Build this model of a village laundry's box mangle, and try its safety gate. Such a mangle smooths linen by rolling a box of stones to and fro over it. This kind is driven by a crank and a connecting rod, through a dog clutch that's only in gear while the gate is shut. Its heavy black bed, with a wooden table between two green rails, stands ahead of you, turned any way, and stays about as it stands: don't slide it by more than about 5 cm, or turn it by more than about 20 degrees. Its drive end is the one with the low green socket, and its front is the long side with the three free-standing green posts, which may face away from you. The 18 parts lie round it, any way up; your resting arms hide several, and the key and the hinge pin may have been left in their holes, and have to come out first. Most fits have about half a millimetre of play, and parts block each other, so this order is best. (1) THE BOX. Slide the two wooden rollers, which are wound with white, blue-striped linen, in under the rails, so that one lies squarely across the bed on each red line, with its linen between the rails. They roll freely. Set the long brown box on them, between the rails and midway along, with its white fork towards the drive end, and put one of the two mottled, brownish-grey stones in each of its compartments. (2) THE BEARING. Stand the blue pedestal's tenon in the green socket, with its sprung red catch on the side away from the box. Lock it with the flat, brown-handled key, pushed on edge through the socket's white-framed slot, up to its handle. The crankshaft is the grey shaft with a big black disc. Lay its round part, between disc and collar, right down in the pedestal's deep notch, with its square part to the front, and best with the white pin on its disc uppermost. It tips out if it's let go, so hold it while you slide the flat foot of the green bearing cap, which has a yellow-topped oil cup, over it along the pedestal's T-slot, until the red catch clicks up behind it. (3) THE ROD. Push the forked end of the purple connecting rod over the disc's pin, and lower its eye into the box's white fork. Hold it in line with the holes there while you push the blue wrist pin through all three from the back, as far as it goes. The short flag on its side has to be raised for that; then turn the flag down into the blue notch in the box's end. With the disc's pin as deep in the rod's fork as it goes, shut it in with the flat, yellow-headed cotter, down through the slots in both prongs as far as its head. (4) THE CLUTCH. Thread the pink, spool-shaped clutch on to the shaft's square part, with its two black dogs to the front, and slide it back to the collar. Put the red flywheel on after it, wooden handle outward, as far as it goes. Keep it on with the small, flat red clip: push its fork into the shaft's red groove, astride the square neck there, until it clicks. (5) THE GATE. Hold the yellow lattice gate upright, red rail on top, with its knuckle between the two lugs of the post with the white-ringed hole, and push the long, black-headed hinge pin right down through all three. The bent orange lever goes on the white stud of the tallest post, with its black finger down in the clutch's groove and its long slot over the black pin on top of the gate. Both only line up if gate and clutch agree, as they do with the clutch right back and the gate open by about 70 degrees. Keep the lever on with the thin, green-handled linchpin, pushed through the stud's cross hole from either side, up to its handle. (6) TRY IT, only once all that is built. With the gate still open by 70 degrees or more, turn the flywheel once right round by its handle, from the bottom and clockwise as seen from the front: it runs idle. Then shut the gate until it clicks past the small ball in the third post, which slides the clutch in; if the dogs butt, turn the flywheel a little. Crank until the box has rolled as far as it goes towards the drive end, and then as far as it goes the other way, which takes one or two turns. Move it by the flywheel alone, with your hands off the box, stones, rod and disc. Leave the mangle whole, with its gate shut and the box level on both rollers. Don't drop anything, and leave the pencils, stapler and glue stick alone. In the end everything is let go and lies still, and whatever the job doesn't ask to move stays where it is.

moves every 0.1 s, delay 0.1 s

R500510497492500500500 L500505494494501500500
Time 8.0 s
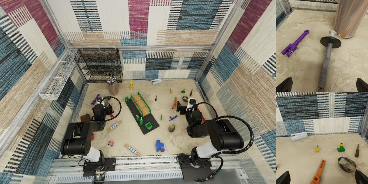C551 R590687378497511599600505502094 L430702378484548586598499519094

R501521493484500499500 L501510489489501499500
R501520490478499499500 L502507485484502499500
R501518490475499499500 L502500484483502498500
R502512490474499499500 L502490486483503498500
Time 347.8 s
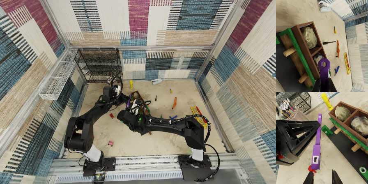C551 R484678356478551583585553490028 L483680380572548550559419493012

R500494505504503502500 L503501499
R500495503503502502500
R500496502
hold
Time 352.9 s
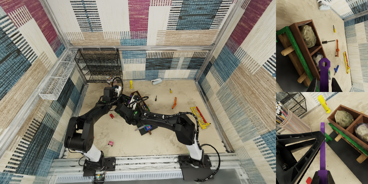C551 R482681366484554583585550484011 L484680380573547550558419492023

hold
hold
L494497494499501500500
L489495489
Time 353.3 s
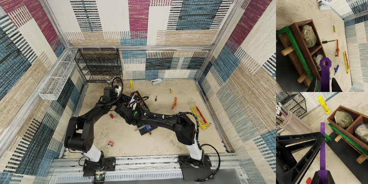C551 R482681366484554583585550484011 L484680380573548549558419493023

L486494486498502500500
L487491488
L483485489502500500500
L479480489504499500500
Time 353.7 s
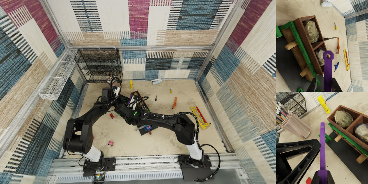C551 R482681366484554583585549484011 L481680377573549547558419494023

L482481491504499500500
L489485494504500500500
L497492495
L499495496
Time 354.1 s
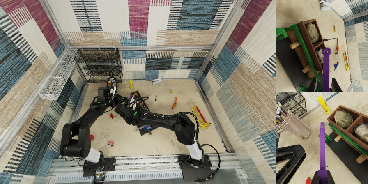C551 R482681366484554583585549484011 L476677376572548550559419493023

L499495497
L499494498
L498494498
L498495499
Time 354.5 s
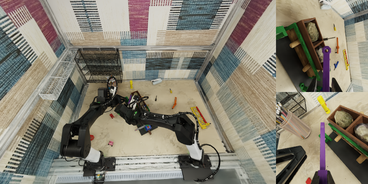C551 R482681366484554583585549484011 L477676375573548549559419493023

L498497499
hold
hold
hold
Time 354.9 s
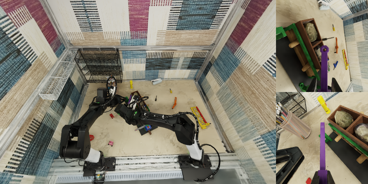C551 R482681366484554583585550484011 L476675375573547550558419492023

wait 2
R499507490499497496490 L490496496496494504500
R497514481498495492490 L480492492493489508500
R497521473498494488490 L471482487493485512500
R495525466498492486490 L467473486494483514500
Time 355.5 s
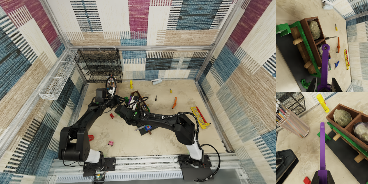C551 R481683364484555582588546486011 L473674372567553551562422499023

R498525470498493486490 L472476489495485512500
R501528472497493485490 L471479485496485512500
R503529474497494485490 L470483482495485512500
R504528474498494485490 L469482481495485512500
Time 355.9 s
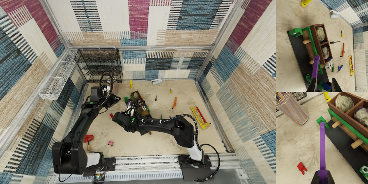C551 R480689355484558580593536492011 L465665367555560558570429509023

R504530470498493484490 L468477478498485513500
R504530468498493483490 L467478475499484513500
R505527471499493484490 L469484475499485512500
R506527471499493484490 L468489473498485513500
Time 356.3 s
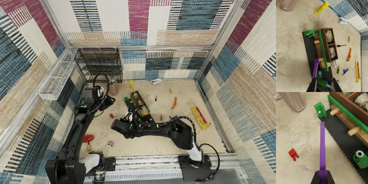C551 R479696346485561578597525499011 L457658359540564565575436517023

R508529471499493484490 L466492472498484513500
R508526475500494486490 L469495474498485512500
R508527475500494486490 L468498471499485512500
R508527478500494487490 L469504470498485512500
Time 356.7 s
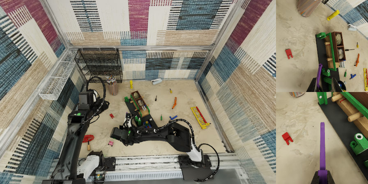C551 R480702338486563576599514507011 L450654350526566570578443525023

R507525480500495488490 L469509470497485512500
R507522484500496490490 L473513473496487511500
R506518488500497492490 L476513478496488509500
R507514492500498493490 L479513483496490508500
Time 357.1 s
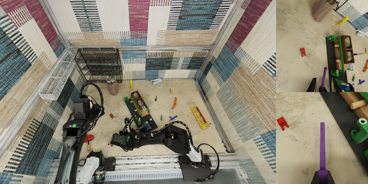C551 R480708333487564575599506512012 L444655341512567573580450533023

R506512494500499494490 L482511486497491507500
R505511494501499495490 L484509489497492506500
R505511494501499495490 L486508491497493505500
R505509495500499495490 L488507492498494504500
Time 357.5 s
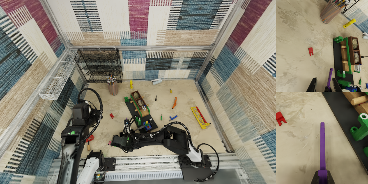C551 R481710332488565575599504512012 L441656337506568574580453537023

R504507496500500496490 L489506492499495504500
R504506497500500497490 L490506492499495504500
R504505497500500497490 L491505493499495504500
R504505497500500497490 L492504496499496503500
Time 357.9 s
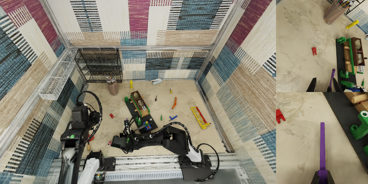C551 R481710332488565575599503513012 L439657335503567574580454539023

R504505497 L493503498498497502500
R503504497 L494503500498497502500
R503502499 L495503500498497502500
L496502500498498502500
